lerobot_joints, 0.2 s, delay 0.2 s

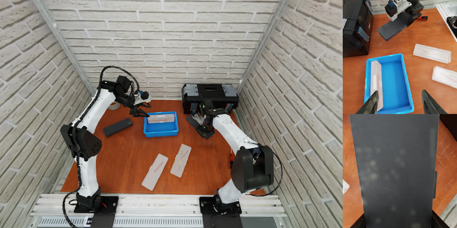R joints 10 95 77 -55 8 -29, 366 -263 135, 30 -9 -95, 57 -78 25, 68. L joints -14 123 130 -81 51 73, 407 67 260, -3 -79 -61, -100 7 -4, 60. Camera -48 -57 800, 63 0 -78, 0 -100 1
{"right_j1.pos": 10.1, "right_j2.pos": 94.7, "right_j3.pos": 77.1, "right_j4.pos": -54.8, "right_j5.pos": 8.1, "right_j6.pos": -28.9, "right_grip.pos": 73, "left_j1.pos": -14.2, "left_j2.pos": 123.3, "left_j3.pos": 130.3, "left_j4.pos": -80.7, "left_j5.pos": 50.6, "left_j6.pos": 73.3, "left_grip.pos": 64}

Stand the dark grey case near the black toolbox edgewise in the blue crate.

{"right_j1.pos": 22.3, "right_j2.pos": 87.5, "right_j3.pos": 74.7, "right_j4.pos": -47.5, "right_j5.pos": 23.0, "right_j6.pos": -31.0, "right_grip.pos": 30, "left_j1.pos": -13.3, "left_j2.pos": 115.0, "left_j3.pos": 117.8, "left_j4.pos": -83.4, "left_j5.pos": 52.1, "left_j6.pos": 78.9, "left_grip.pos": 64}
